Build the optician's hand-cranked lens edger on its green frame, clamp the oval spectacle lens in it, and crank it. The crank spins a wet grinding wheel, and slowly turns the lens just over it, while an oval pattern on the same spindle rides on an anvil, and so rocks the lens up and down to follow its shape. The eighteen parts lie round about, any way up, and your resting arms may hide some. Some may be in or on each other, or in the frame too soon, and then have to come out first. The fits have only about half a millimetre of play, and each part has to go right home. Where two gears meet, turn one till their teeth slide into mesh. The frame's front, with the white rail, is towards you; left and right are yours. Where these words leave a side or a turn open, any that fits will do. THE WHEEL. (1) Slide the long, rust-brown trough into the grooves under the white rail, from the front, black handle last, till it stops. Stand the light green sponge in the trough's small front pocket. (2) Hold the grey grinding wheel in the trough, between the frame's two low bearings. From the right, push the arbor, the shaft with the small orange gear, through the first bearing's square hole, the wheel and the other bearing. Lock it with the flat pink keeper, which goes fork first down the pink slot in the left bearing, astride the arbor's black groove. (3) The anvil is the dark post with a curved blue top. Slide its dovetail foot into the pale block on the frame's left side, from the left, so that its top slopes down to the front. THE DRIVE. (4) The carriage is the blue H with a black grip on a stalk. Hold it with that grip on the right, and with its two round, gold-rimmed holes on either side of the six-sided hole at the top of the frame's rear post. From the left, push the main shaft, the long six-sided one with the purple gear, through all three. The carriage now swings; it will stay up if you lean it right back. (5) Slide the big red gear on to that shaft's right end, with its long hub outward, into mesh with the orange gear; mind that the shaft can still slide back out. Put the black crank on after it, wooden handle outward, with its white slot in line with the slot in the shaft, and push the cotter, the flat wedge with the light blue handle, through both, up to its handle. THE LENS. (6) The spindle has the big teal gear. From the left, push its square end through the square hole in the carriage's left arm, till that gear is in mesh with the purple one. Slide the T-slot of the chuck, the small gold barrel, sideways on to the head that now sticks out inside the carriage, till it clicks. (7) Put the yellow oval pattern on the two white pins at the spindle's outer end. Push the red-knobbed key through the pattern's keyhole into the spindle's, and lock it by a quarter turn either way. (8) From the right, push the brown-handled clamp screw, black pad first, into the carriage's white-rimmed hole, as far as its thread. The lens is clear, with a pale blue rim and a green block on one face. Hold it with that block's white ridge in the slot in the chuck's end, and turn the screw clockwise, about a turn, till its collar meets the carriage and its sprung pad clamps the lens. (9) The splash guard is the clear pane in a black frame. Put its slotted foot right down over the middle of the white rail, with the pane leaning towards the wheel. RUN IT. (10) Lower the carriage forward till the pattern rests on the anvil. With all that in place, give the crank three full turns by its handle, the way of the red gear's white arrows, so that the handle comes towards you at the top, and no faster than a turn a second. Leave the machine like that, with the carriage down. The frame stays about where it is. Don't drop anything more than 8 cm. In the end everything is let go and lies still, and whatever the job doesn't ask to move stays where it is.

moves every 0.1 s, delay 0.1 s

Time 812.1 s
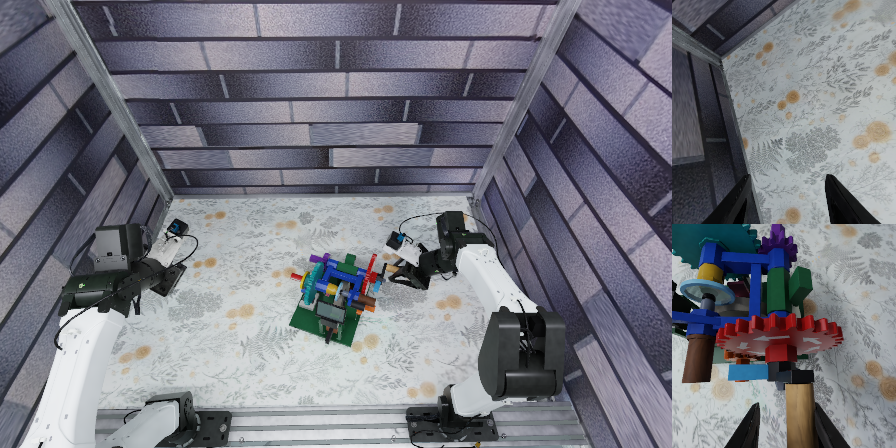C551 R539687362435573522539508592039 L409662356489575565585541468056

R505500505503500498500
R504500505503500498500
R511491497501499498500
R516484487498498499500
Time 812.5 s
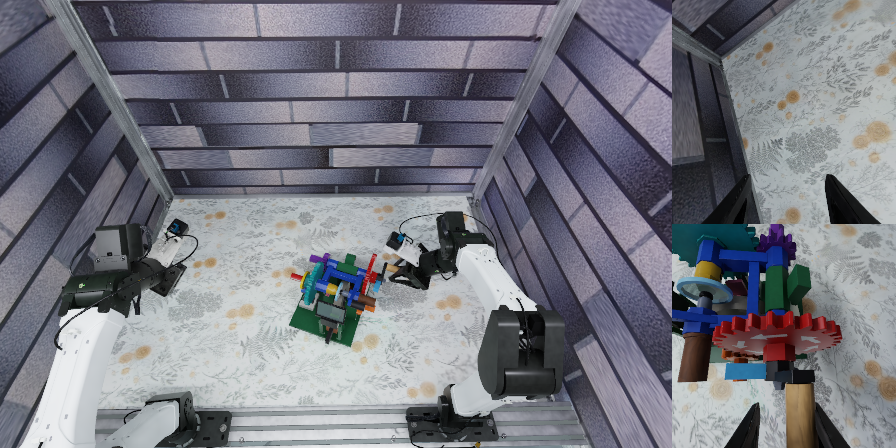C551 R540687362435573522539506592039 L409662356489575565585541468056

R521476486
R520470488500498499500
R515471492502499500500
R512475495502499500500
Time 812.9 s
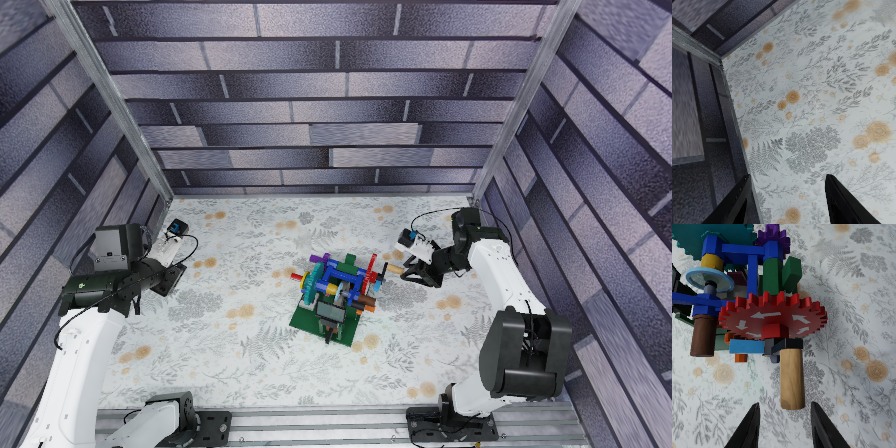C551 R548681362437574523540505592039 L409662356489575565585541468056

R506482495
R501486496
R498490496
R497491496
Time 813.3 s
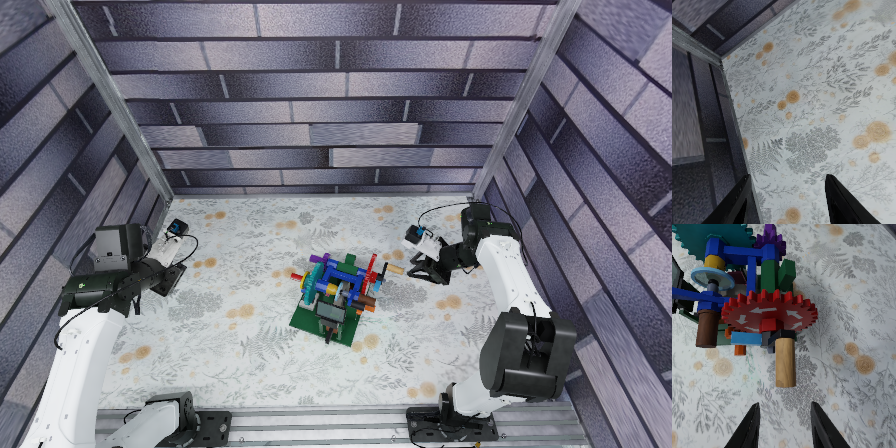C551 R550679361437574523539504592039 L409662356489575565585541468056

R498491497
R498491498
R498491498
R498493499
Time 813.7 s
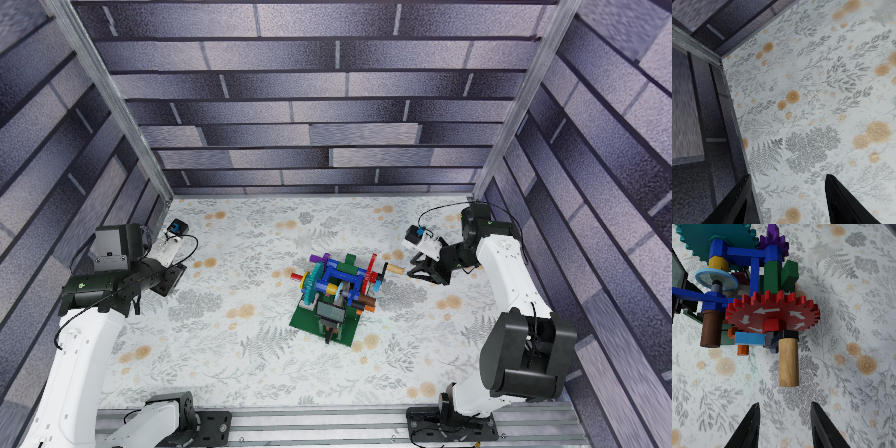C551 R549678361437574523539505592039 L409662356489575565585541468056

R499496499
R499497499
R499498499
R500498500
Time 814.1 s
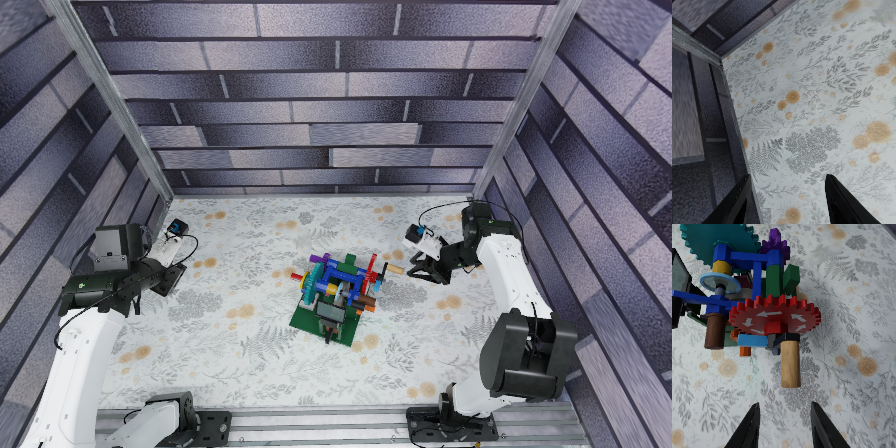C551 R549677360436574523539505592039 L409662356489575565585541468056

hold
hold
hold
hold
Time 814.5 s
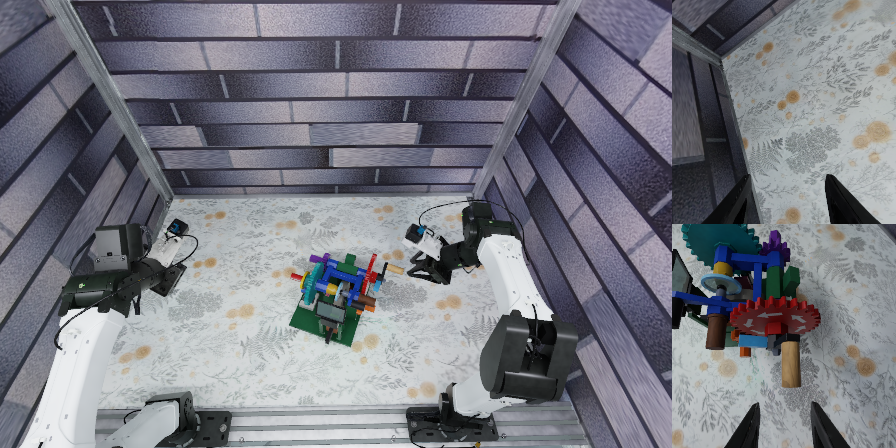C551 R549677360436573523539505592039 L409662356489575565585541468056

hold
hold
hold
hold
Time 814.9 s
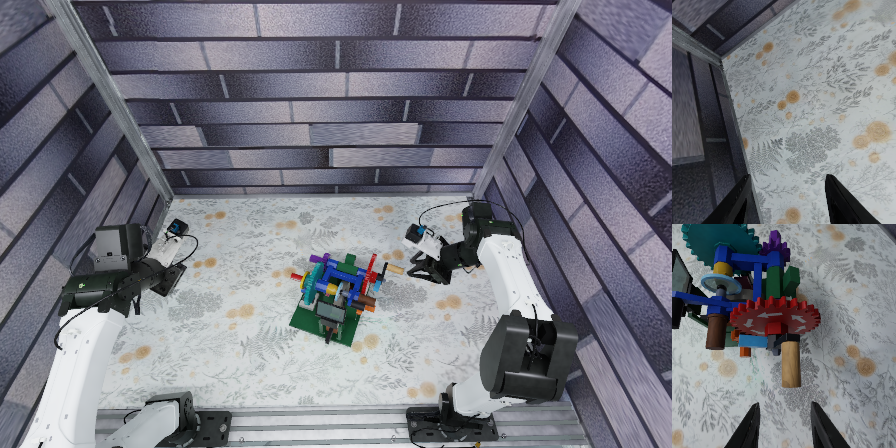C551 R549677360436573523539505592039 L409662356489575565585541468056

hold
hold
hold
hold
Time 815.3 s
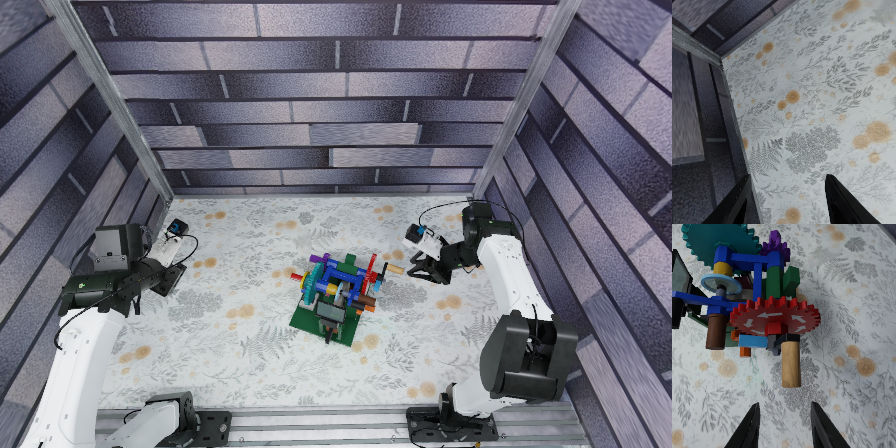C551 R549677360436573523539505592039 L409662356489575565585541468056

hold
hold
hold
hold
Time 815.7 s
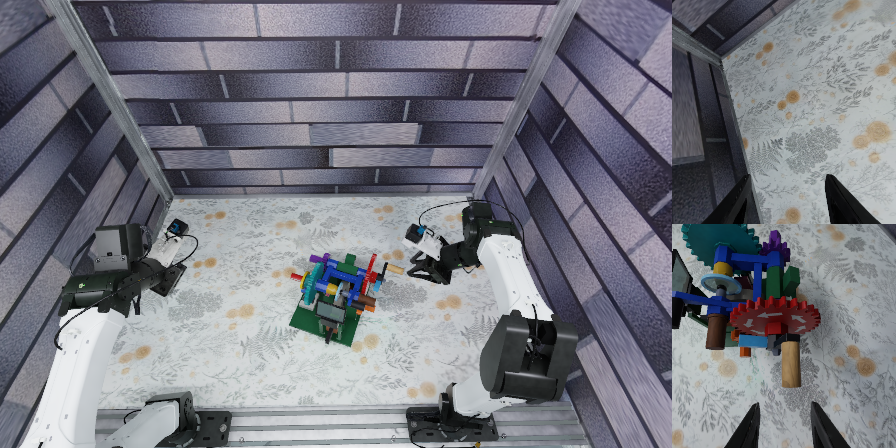C551 R549677360436573523539505592039 L409662356489575565585541468056

done
